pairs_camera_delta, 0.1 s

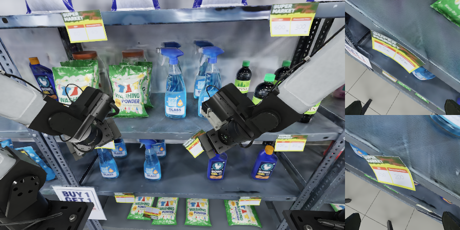R 140 81 511, -12 31 94, 88 -41 24, 92. L -240 83 522, -18 27 95, 84 -46 29, 92. Camera 356, -3 -86 -51

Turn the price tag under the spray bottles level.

R: position x=-15 y=+1 z=-2 rotation rx=-0.7 ry=-3.0 rz=-2.8 | L: position x=-5 y=+4 z=-6 rotation rx=-0.5 ry=-0.9 rz=+1.5
